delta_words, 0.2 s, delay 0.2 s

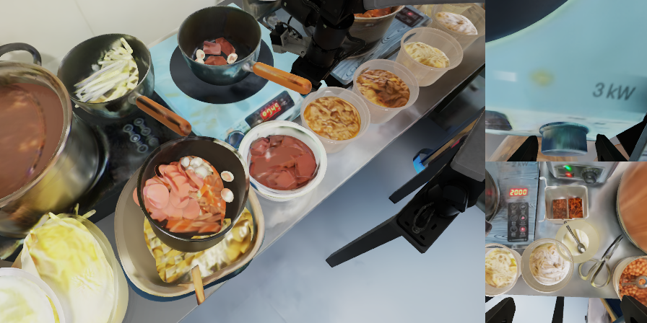R 615 277 721, -31 89 34, 76 1 66, 92. L 153 512 464, -3 99 15, 62 -10 78, 51. Camera 591, 0 89 45, 100 0 0

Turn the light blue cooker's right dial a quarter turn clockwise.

R right 0 open 1 L right 0 close 10
